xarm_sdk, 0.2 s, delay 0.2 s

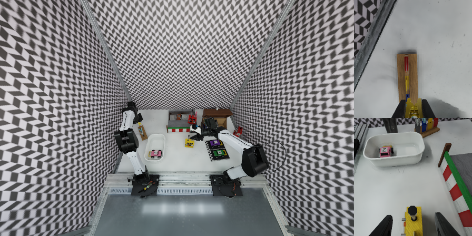R 291 -49 179, 9 85 -52, 99 -11 0, 48. L 451 430 157, 33 11 -94, 45 -89 5, 18. Camera -112 59 896, 63 1 -77, 0 -100 -1
right.set_servo_cartesian([291.1, -48.8, 179.4, -179.8, -58.5, 83.7])
right.set_gripper_position(389)
left.set_servo_cartesian([451.1, 430.0, 156.7, 177.0, -20.1, 27.7])
left.set_gripper_position(144)

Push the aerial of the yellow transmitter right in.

right.set_servo_cartesian([291.1, -48.9, 179.4, -179.8, -58.5, 83.7])
right.set_gripper_position(392)
left.set_servo_cartesian([451.0, 440.6, 141.5, 179.4, -20.3, 28.3])
left.set_gripper_position(101)
